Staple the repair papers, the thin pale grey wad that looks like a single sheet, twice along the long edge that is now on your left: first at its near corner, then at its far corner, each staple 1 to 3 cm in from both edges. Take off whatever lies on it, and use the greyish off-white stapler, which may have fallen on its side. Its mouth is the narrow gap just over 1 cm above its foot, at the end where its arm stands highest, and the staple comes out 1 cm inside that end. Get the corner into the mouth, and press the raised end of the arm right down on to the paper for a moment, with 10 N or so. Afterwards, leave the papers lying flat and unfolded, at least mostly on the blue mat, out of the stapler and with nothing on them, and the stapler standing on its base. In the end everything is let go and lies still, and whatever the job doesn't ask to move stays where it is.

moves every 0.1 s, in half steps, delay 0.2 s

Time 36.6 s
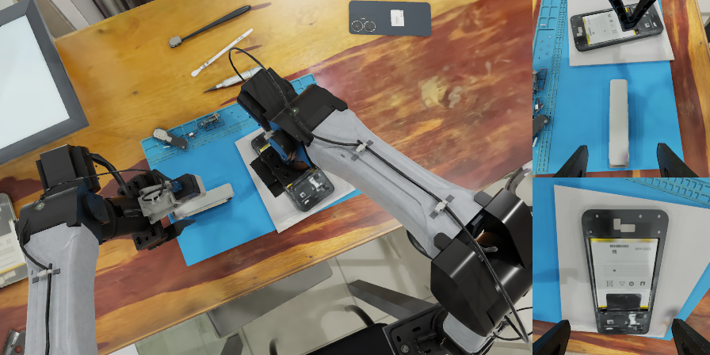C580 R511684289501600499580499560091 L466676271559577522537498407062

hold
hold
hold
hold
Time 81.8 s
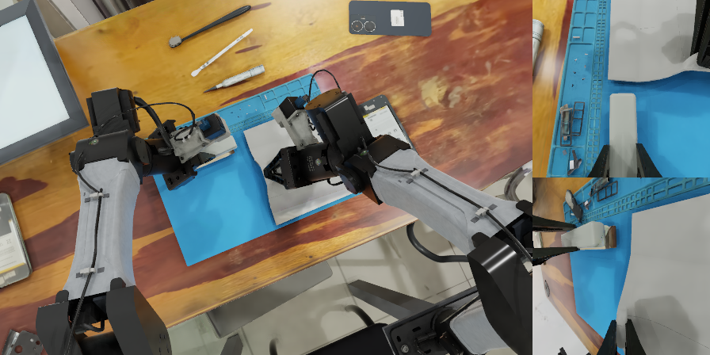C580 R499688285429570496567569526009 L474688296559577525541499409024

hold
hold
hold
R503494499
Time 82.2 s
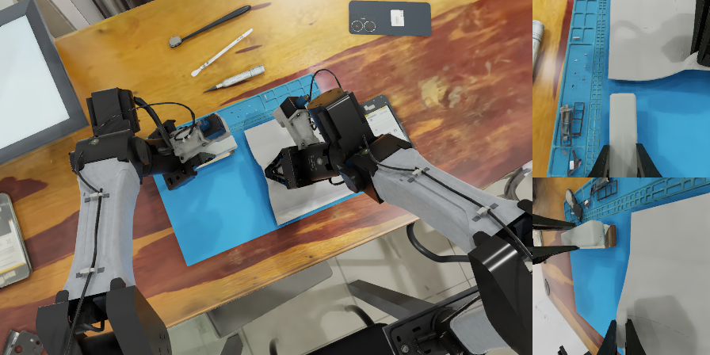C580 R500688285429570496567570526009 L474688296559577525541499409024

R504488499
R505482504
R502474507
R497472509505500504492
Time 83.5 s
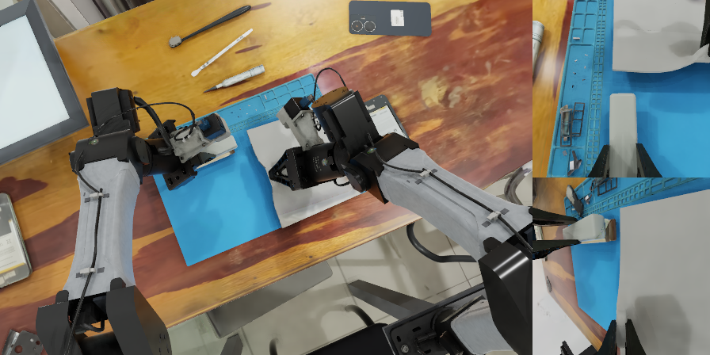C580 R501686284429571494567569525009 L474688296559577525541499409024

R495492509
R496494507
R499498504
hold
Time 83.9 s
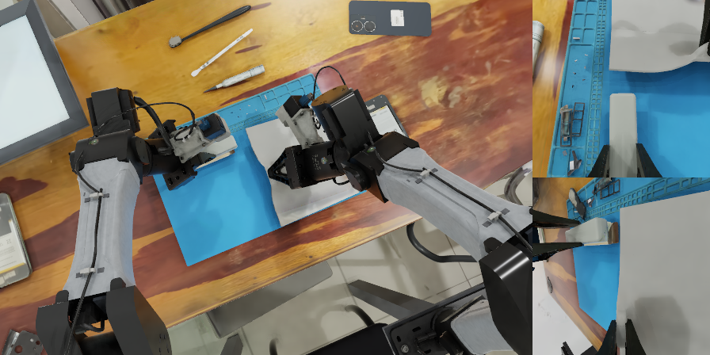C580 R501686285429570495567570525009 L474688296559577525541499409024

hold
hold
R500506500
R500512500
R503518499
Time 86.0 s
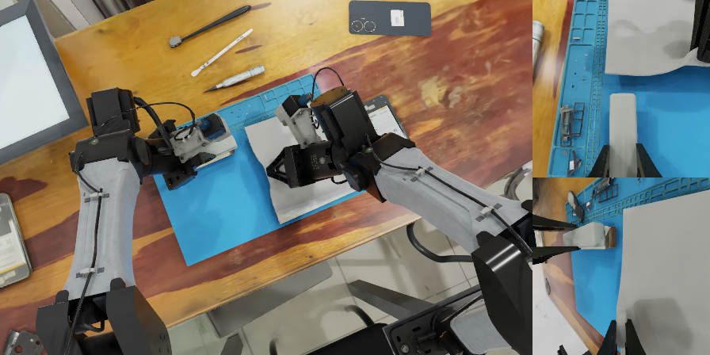C580 R501687286428570496567570527009 L474688296559577525541499409024

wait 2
L515500507
L530502516
L542502520
L551504523
L541510516
L532516513
L523520512
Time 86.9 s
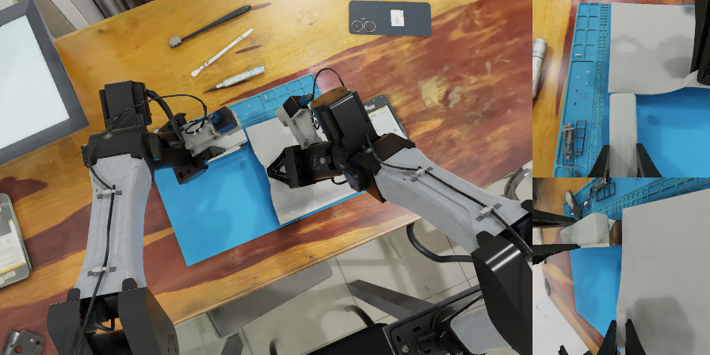C580 R501688286429570496567570526009 L479686298560576526541499409024

L523520512
L525522513
L520526509
L519532506
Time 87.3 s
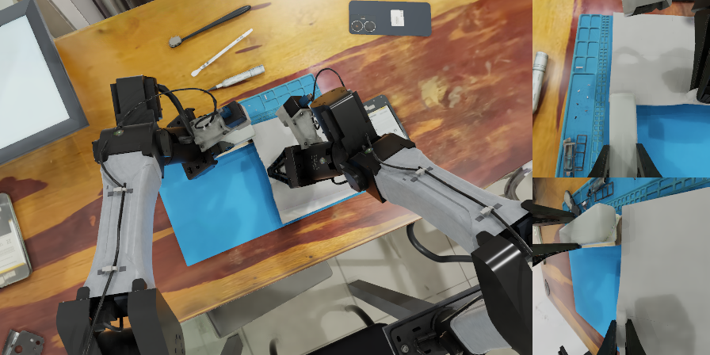C580 R501688286429570496567569525009 L483684300560575527541499409024

L516538508495502503490
L519540506494502504490
L519542506494502504490
L515548501492500504490
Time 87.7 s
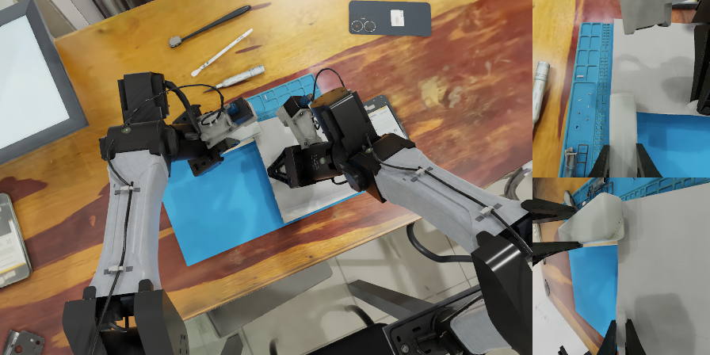C580 R501688286429570496567569525009 L485684301560575527541500409024

L508548501493500502490
L505548497491500501490
L506550496491500503490
L505550497491500503490
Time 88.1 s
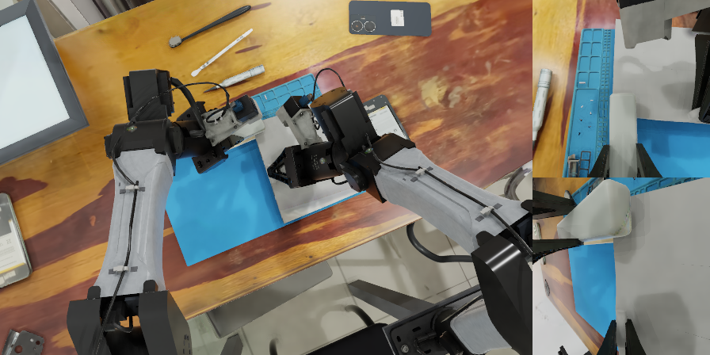C580 R501688286429570496567569525009 L487683302560575528541502409024

L504548495491500503490
L504536495491500501490
L501518498
L497504501
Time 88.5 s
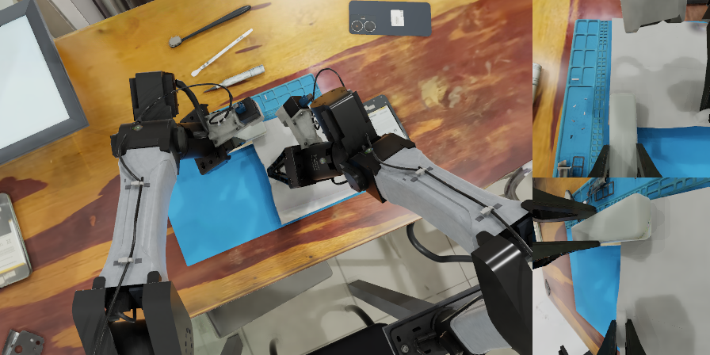C580 R501688286429570496567570525009 L487687302560576526540499409024

hold
hold
L498504499
L499504497
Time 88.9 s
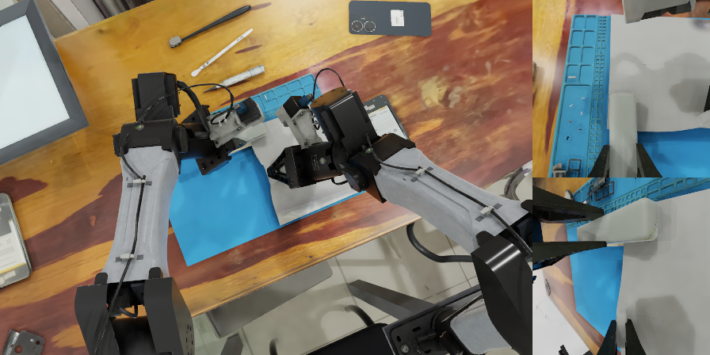C580 R501688286429570496567570525009 L487688302559576525541499409024

L499504497
L499504497
L499504497
L499504497
hold
L499504497
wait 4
R500502500 L494520492494500504490
R500506500 L490538484489498507490
R500508500 L488554479484498516490
R502510501 L483566473478498522490
R502510501 L483568473478498522490
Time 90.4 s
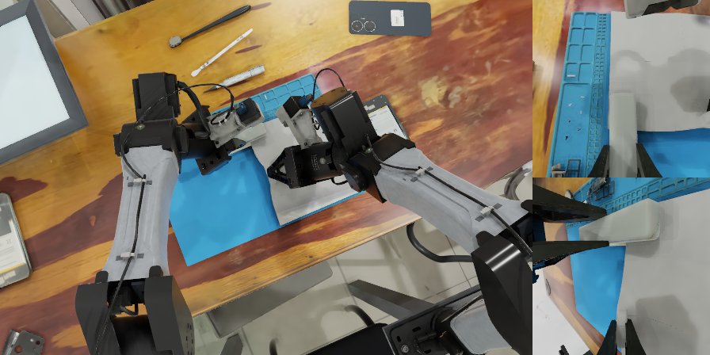C580 R501688285429570496567570525009 L487689302559577525541498409024

R502512501 L480576470477498524490
R503514499 L477582467475496525490
R503516499 L476588465474496527490
R503516499 L473592462472496529490
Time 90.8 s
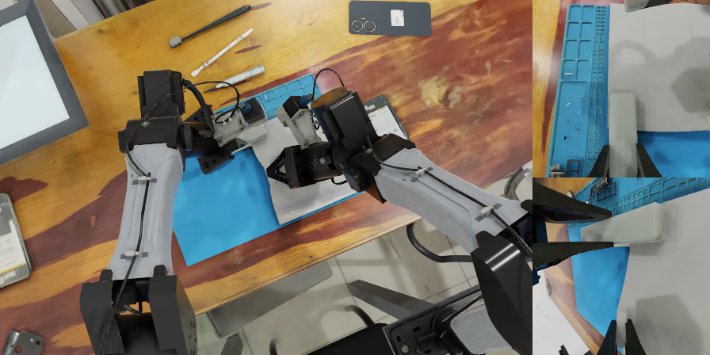C580 R501688286428570496567570526009 L487690302556580523540498409024

R503516499 L471596461472496529490
R503514499 L469602458471496530490
R502512501 L466608455470496532490
R502512501 L465612453467496536490
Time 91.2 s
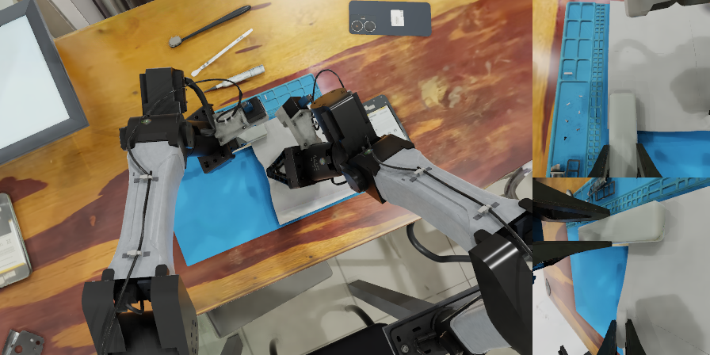C580 R500688286428569496566570526009 L487690302555581522540498409024

R502512501 L463612452468496534490
R502508501 L463612454470496534490
R502506501 L463612454470496532490
L463612454470496532490
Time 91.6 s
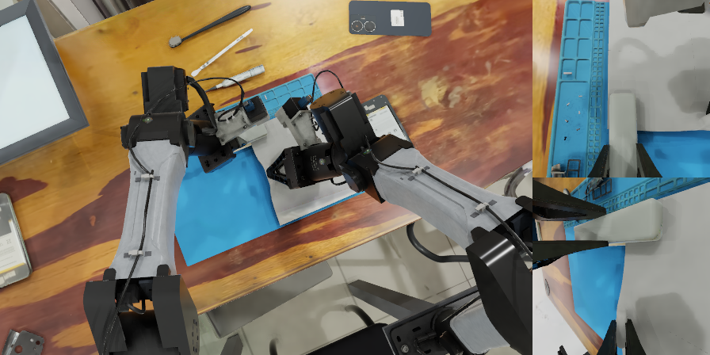C580 R501689285428570496567570525009 L487690302553582522540498408024

L463612452470496532490
L463612452470496532490
L463612452470496532490
L463612452470494532490
L463612452470494532490
L463612452468494532490
L464612450468494532490
L463610452470496532490
L468602456472496527490
L471596461476496522490
L480568472484496511490
L487542481491498501490
L489536482492498497490
L495510490501498492490
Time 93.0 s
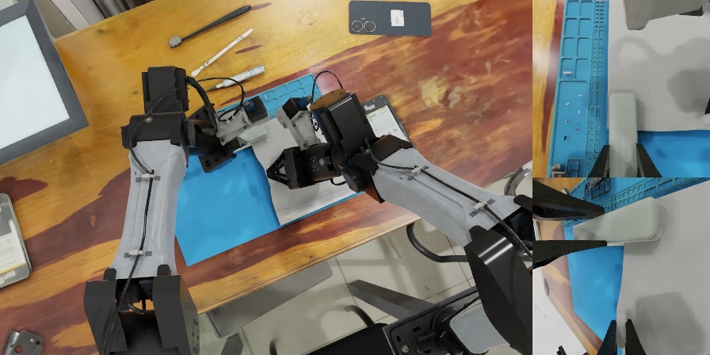C580 R501690285429570496567570526009 L488690302553582522540498408024

L501482496508500484490
L478482484504500487490
R498496499 L456484473501500490490
R498496499 L454486472502500494490
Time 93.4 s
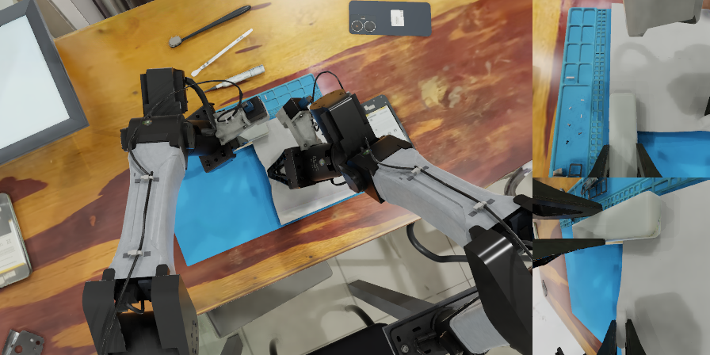C580 R501690286429570496568569525009 L488689303557579524540499408024

R498496499 L447488470
R498496499 L447486470
R498496499 L447486470
R498496499 L452486474
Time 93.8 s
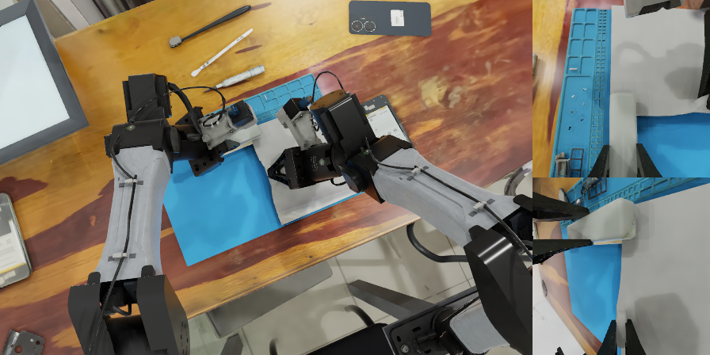C580 R501690286429570496568569525009 L484689301560576525539499408024

R498496499 L459484478
R498498499 L463486479
R498500499 L465488480
R498502499 L465490480
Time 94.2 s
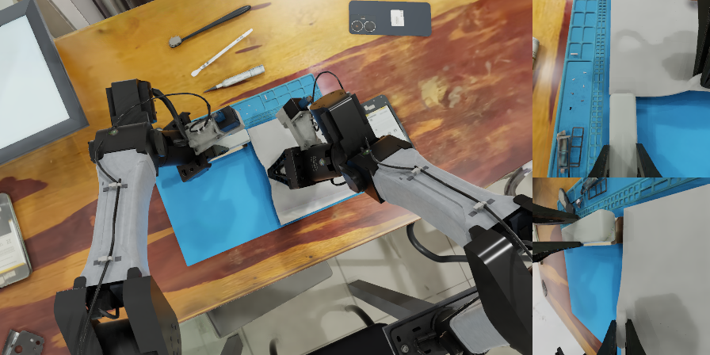C580 R501690286429570496567569525009 L479689299561576524539498408024

R498504499 L463492479
R500506500 L463494477
R500504500 L467494479
R500504500 L472494482
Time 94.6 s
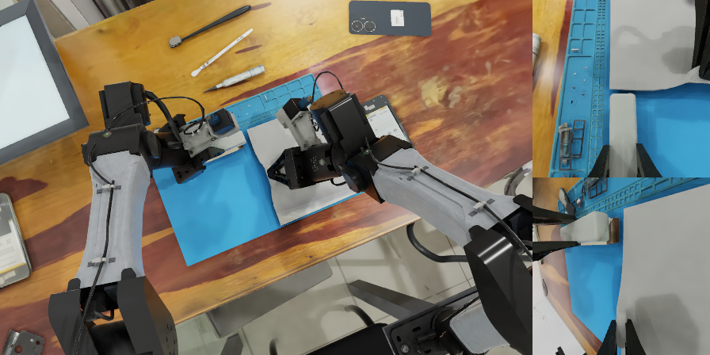C580 R501690285429570496567570525009 L477689298561575525539499408024

L474494483
L476494484497496503490
L476494484497496503490
L476494484499496504490
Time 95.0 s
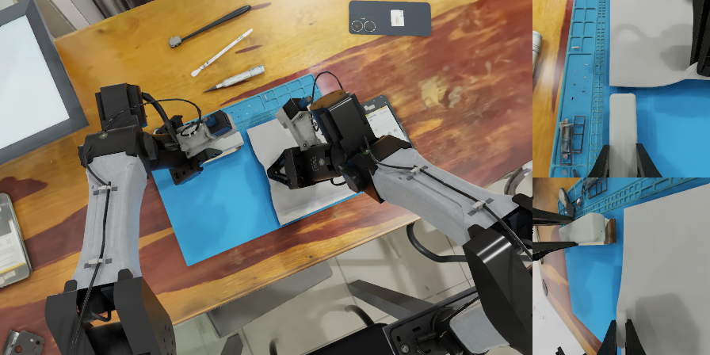C580 R501690286429570496567570525009 L477689298561575525539499408024

L479494487
L487494494
L494492498
L496494499
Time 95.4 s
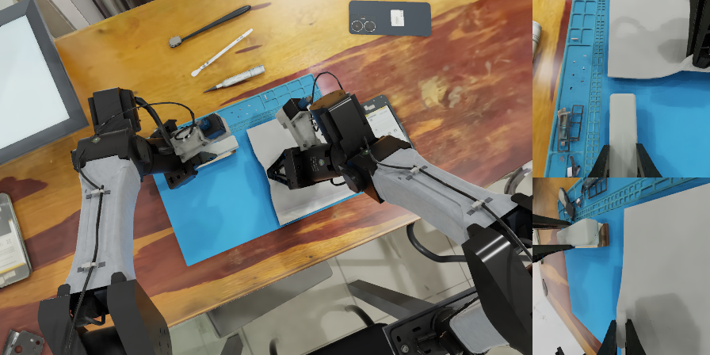C580 R501690286429570496567570525009 L474689296561575525540498408024

L496492501
L497492501
L499492504
L499492504
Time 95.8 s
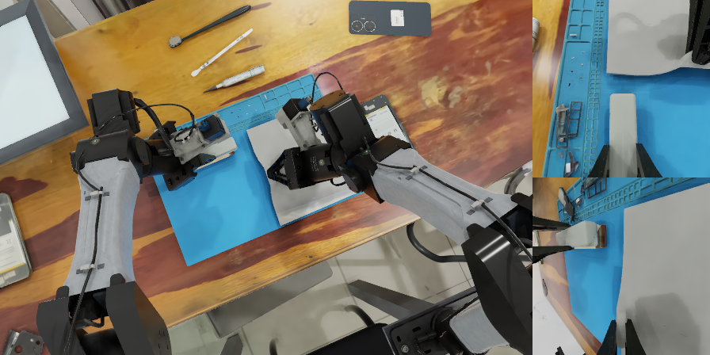C580 R501691285429570496567570525009 L474689295560576525540498408024

L501494503
L501494503
L501494503
L502494501
L502494501
L501496503
L501496503
L504496501
L503496503
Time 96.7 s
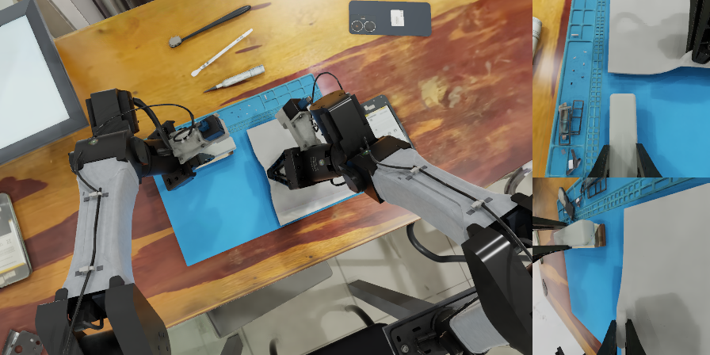C580 R501691285429570496567570525009 L473689295559577525540499409024

L502498501
L502498501
L504498501500500500532
R500498500 L502498501498500499532
R500498500500500500514 L491478495500500500524
R500498500500500500514 L477456492
R500474500500500500511 L466434495
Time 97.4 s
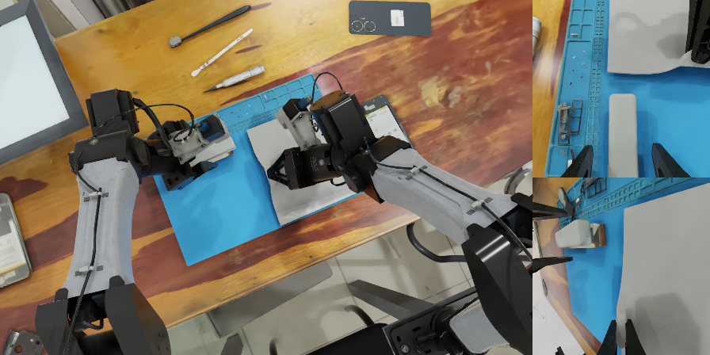C580 R501691285429570496567570525009 L473689295559577525540498409054

R500450500 L461418504510502501500
R508426509503496491523 L464404507512502502500
R508398528511492487523 L468396506512504502500
R511390550520486479511 L475392506512504502500
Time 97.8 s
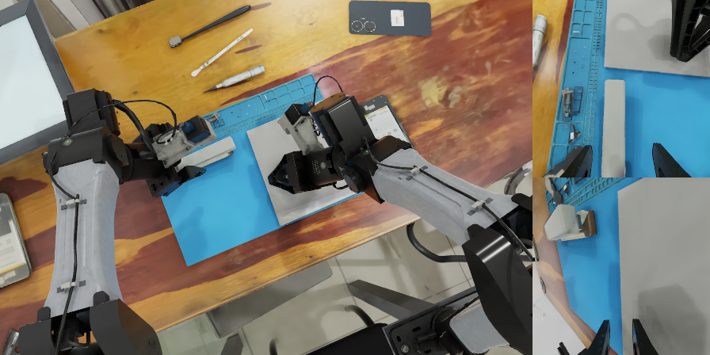C580 R503691282432573490571568520028 L468680291559577522542494409054

R523400558524484472500 L476392509512504502500
R528418556525482470500 L485428512512504502500
R527438551524484472500 L492464516513502500500
R525456546521486473500 L501496509505502497500
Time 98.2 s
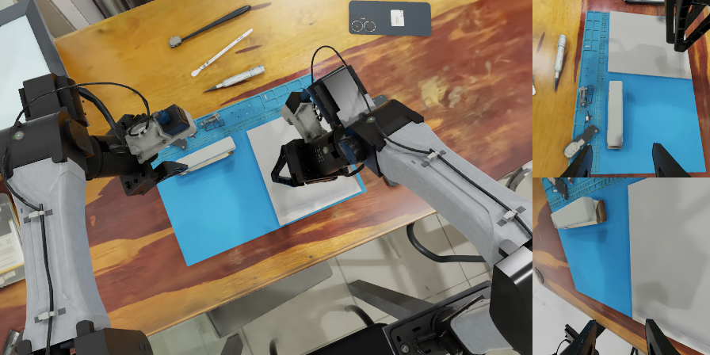C580 R507678283445582483579558522044 L463664290559577523541495409054

R522474537516488478500 L504500508
R518478533514490482500 L504500506
R515478530514492484500 L504500508
R514476528511494485500 L502500507
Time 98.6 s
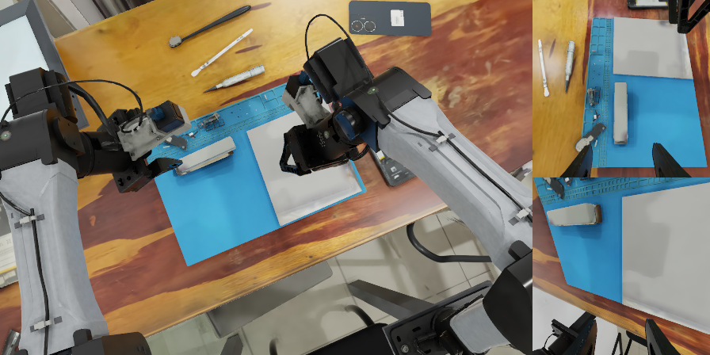C580 R510672286457589483583546530044 L463661291558577525541498409054

R514474528511494487500 L502500507
R512474527511494487500 L503504505
R513476525511494487500 L501508503
R511480525510494489500 L500512500
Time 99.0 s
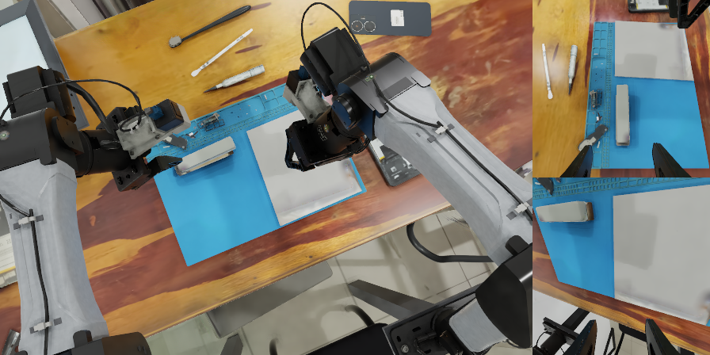C580 R513670288464592482586540533044 L463660291559576526540500409054

R506484521509496492500 L500512500
R502486520509496497500 L500512500
R503486516509498497500 L500512500
R501486515507498498500 L500512500
